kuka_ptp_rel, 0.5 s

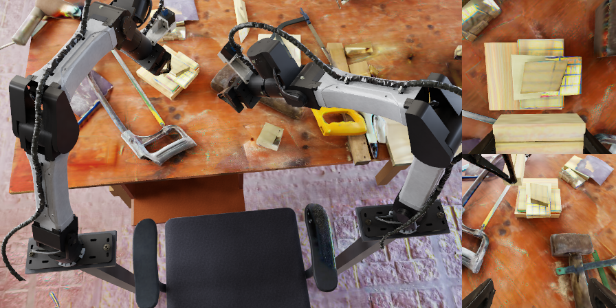R joints 49 102 74 -12 1 0, 334 -22 151, 51 57 -65, 74 -67 1, 89. L joints -26 123 112 -60 7 17, 437 167 125, 25 -25 -94, -69 -72 1, 73. Camera -223 21 983, 41 -2 -91, -9 -100 -2

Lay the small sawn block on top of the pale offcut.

L: PTP_REL {A1 0.10, A2 -0.22, A3 -0.35, A4 0.63, A5 -0.09, A6 0.58}
L: GRIP(31.3)
